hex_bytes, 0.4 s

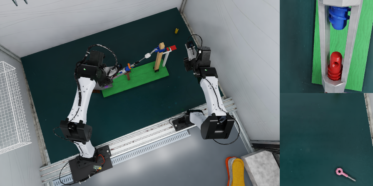R 278 921 438, -10 74 66, 93 -16 32, 42. L -180 922 328, 17 95 25, 40 17 -90, 63. Camera 1093, 0 97 25, 100 0 0

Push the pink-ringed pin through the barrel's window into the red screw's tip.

72F9069449105DE53E8CA8027FB8038008008004CF
